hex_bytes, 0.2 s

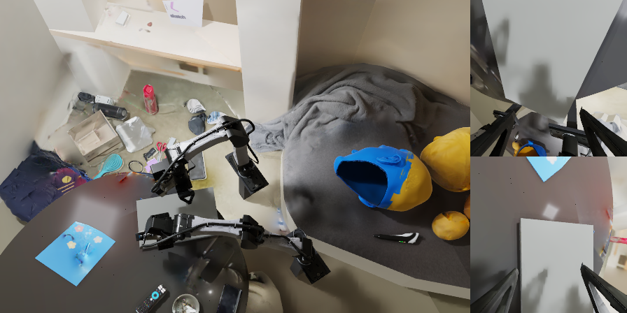R -307 1740 528, -48 84 24, -19 -36 91, 91. L -202 1729 688, 12 95 -30, -33 33 89, 92. Camera 1821, 0 90 44, 100 0 0

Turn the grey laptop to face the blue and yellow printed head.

6A889C6A287D789519015A498437BD8A684752B000
